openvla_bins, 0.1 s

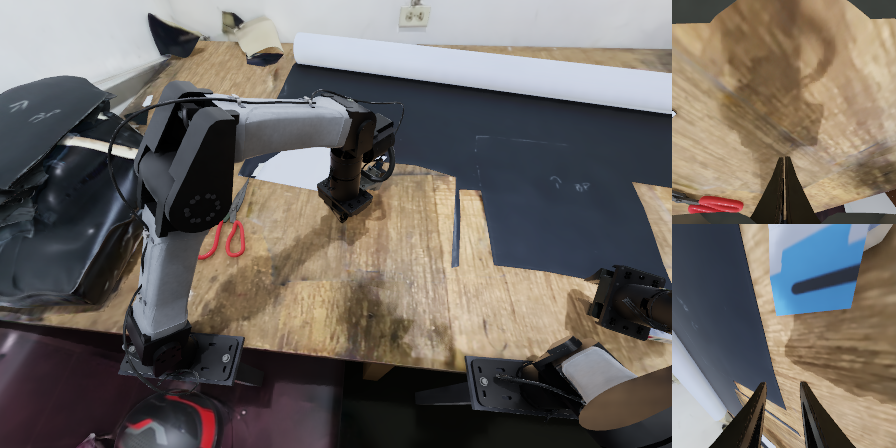R 470 126 508, 14 6 99, -32 95 -1, 35. L 16 -14 618, -1 60 80, 67 60 -44, 4. Camera 553, -3 -56 -83

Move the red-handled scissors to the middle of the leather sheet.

125 122 123 113 124 126 113 111 123 127 128 123 120 101
